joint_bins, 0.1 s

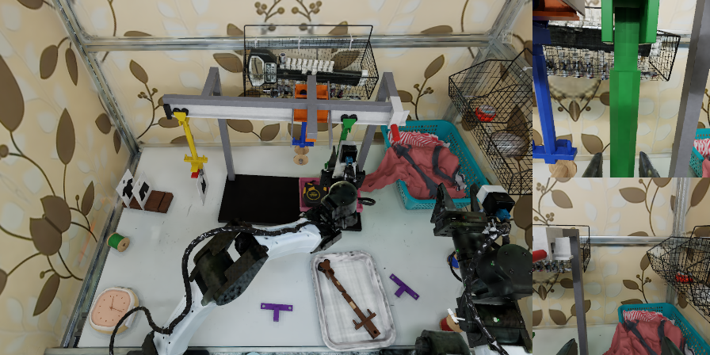R joints -4 24 30 5 0 0, 259 -325 364, 98 -7 18, -7 -100 -1, 58. L joints -57 130 96 47 -53 9, 439 -127 292, 99 -7 15, -8 -100 2, 25. Camera -115 49 881, 62 2 -78, 0 -100 -2

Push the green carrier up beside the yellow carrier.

128 128 128 128 128 128 156 129 125 123 131 129 129 53
